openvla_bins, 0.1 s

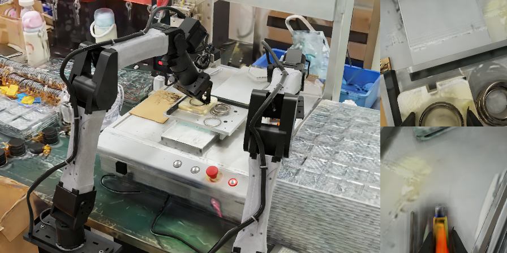R 243 -13 1563, 3 43 90, 100 3 -5, 18. L 25 -79 1569, 35 56 75, 70 38 -61, 51. Camera 955, 0 -85 -52

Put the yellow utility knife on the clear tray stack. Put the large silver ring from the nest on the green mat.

128 128 128 128 129 128 16 128 128 128 128 127 129 89
